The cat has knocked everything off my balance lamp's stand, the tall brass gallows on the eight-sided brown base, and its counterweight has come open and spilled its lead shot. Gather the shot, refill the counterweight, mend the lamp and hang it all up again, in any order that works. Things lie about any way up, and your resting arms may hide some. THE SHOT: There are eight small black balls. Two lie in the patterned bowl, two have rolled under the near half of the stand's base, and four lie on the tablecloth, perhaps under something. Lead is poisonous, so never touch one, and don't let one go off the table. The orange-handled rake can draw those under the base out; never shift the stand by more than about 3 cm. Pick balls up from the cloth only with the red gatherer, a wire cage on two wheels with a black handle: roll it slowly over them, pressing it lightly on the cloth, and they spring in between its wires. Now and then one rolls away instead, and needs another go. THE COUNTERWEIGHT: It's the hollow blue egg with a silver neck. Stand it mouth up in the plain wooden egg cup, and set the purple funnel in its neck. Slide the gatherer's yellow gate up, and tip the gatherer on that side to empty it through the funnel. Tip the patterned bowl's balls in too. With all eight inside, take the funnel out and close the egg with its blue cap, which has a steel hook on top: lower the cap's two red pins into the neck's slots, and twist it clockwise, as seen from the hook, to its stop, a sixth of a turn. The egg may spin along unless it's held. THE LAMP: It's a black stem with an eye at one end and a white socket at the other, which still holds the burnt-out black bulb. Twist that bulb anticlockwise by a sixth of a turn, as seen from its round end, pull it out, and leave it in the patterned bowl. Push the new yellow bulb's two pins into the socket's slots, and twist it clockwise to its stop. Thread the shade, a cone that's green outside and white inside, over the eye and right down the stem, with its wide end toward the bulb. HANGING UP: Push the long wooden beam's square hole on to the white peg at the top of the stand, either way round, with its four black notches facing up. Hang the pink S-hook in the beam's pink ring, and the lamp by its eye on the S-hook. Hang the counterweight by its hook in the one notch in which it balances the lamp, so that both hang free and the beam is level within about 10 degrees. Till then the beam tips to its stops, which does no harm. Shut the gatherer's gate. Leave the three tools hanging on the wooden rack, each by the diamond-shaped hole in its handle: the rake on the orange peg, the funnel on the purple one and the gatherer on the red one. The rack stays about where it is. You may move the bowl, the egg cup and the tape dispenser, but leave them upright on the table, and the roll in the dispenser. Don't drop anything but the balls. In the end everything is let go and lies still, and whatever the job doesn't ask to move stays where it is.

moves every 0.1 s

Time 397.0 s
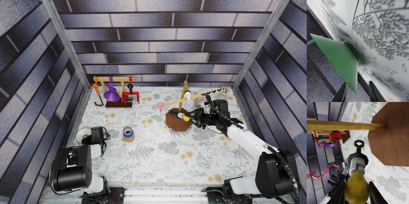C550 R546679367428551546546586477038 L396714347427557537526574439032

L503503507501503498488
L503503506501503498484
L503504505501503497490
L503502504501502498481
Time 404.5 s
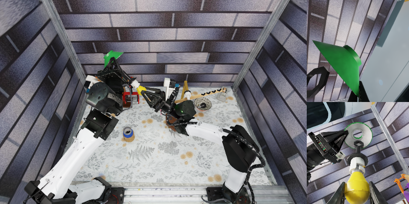C550 R487618362418450527506541591038 L463583370490471595469410469003

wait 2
L502506501497498497497
L503514502492496494497
L505516500491495493497
L503514497491494492497
L501509493495494494497
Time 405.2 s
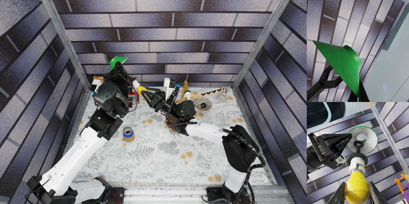C550 R487618362418450527506541591038 L467589370488480597466409477003

L500505490498495496497
L500504489500496497497
L500504489501496498497
L500505489502496498497
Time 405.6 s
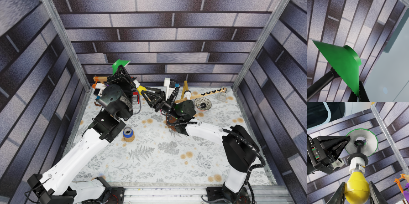C550 R487618362418451528506541591038 L469591368486481597464409478003

L502504488502497498497
L503505489502497499497
L502505490501497499497
L505508489501496499497
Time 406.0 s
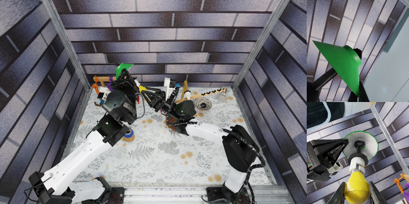C550 R487618362418451528506541591038 L473594366486481597463410477003

L509512487501496499497
L513516486501496500497
L514517486501496500497
L510512487501496499497
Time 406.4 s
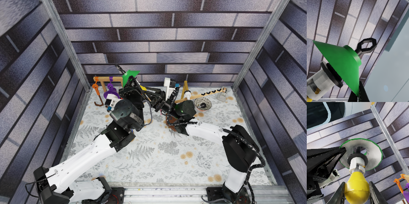C550 R487618362418450528506541591038 L479600362487481597464409478003

L507509489501496498497
L505507491501496499497
L506508492501497499497
L504507495
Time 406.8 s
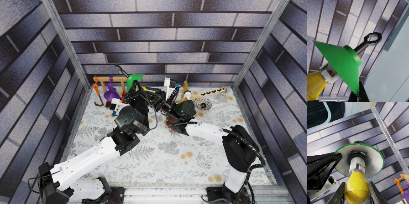C550 R487618362418450528506541591038 L483603360487480597463410477003

L500504497
L497501498
L498502498
L498503498
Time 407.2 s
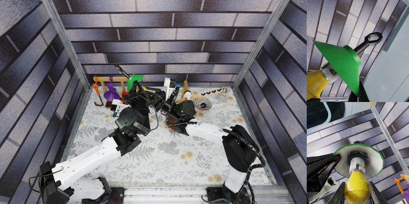C550 R487618362418450528506541591038 L483603359486480597462411475003

L499503498
L499502499
hold
hold
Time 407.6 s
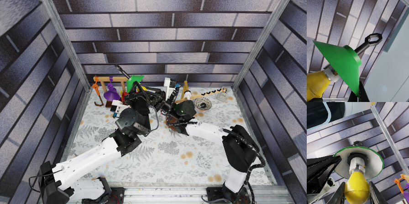C550 R487618362418450528506541591038 L482604359484480597463410476003

hold
hold
hold
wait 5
L500500500500500500524
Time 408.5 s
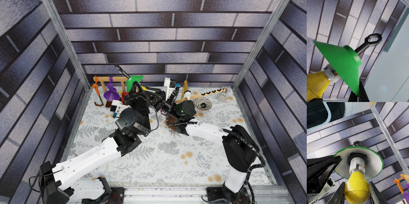C550 R487618362418450528506541591038 L482604359484480597463410476006

L500500500500500500524
L500500500500500500517
hold
hold
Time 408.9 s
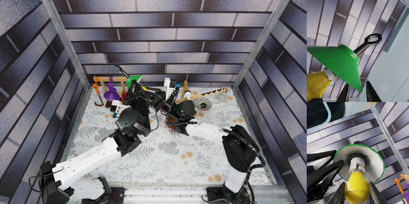C550 R487618362418450528506541591038 L482604359484480597463410476026

hold
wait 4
R512499499507504499490 L498501487500499500500
R523499498513508497490 L496502474500498499500
R539496498522516494490 L498504468499499501500
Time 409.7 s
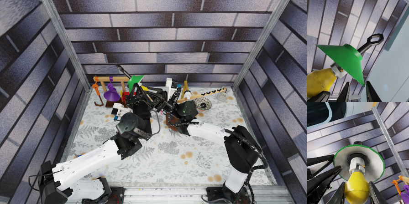C550 R491617361418450527510535593038 L484605355486481597464410477026

R550494501527522492490 L496503468499499502500
R547489501530525490490 L500502474498502510500
R540487501530525488490 L505504478497506518500
R528487500529526487490 L504495481498510524500
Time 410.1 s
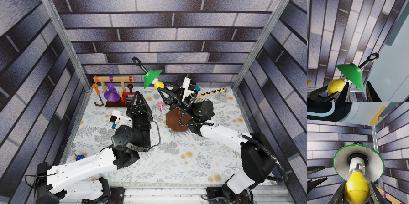C550 R507608360422446530534504594038 L486606346493481598471407480026

R521490502527528486490 L504488483499513528500
R508500501525529485490 L504483488500515531500
R501507502524530485490 L506480493501516533500
R492518501521529485490 L505479496501517534507
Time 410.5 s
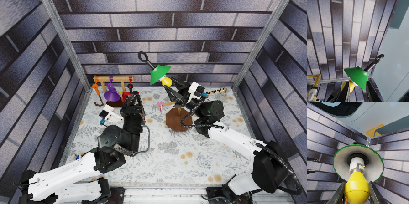C550 R512601356424443532555472579038 L484599341510481598492402481027

R486524499520527486490 L503481497501518535507
R484528498514520488490 L501485496499519535507
R487527500509515491490 L500488494498519535500
R493521505504510494490 L502496494496520535505
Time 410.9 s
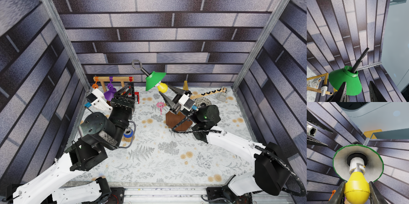C550 R508606353424446535562453563038 L481590341528484595517404479036

R497514506501507497490 L505504494494520536500
R499510507499505499490 L507509494494520535505
R498510507498504499490 L507509492494521533500
R498510506497503499490 L513513500496520533500
